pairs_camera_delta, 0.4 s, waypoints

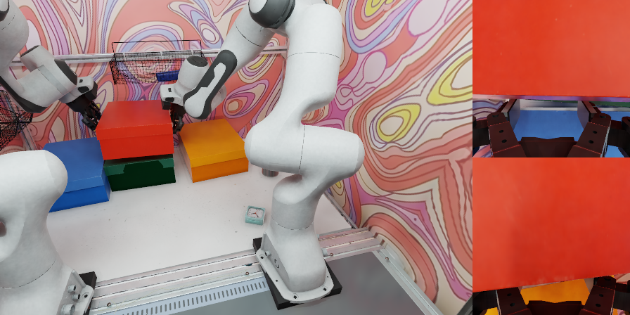R -265 -136 1102, -42 56 71, -25 -83 50, 59. L -532 -128 1043, 29 59 75, 29 69 -66, 60. Camera 644, 0 -86 -52

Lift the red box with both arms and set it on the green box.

R: position x=-29 y=-7 z=-7 rotation rx=-0.6 ry=-3.5 rz=+1.2 grip=+1 | L: position x=+28 y=-4 z=+13 rotation rx=-1.0 ry=+1.4 rz=-0.9 grip=-1
